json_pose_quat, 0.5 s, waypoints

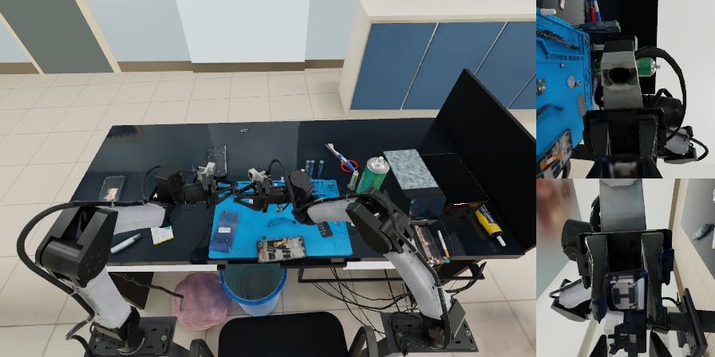R 343 118 171, -13 98 14, -4 13 -99, 27. L 375 135 173, 27 -95 -14, -1 -14 99, 25. Camera -126 17 821, 64 1 -77, -1 -100 -2
{"right": {"position": [0.343, 0.118, 0.171], "rotation": [0.752, -0.656, -0.037, 0.057], "gripper": 0.027}, "left": {"position": [0.375, 0.135, 0.173], "rotation": [0.649, 0.748, 0.087, 0.105], "gripper": 0.025}}

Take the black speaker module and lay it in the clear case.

{"right": {"position": [0.343, 0.117, 0.171], "gripper": 0.042}, "left": {"rotation": [0.649, 0.749, 0.087, 0.105], "gripper": 0.022}}
